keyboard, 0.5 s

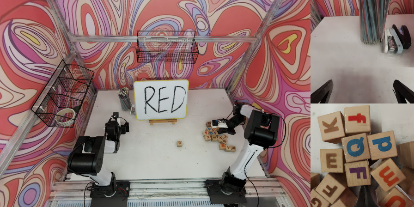R 433 861 457, -37 93 -7, 3 9 100, 2. L -243 819 509, -8 46 88, 100 5 7, 94. Camera 882, 0 77 64, 100 0 0

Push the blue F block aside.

R> a21 s7 q4 x1
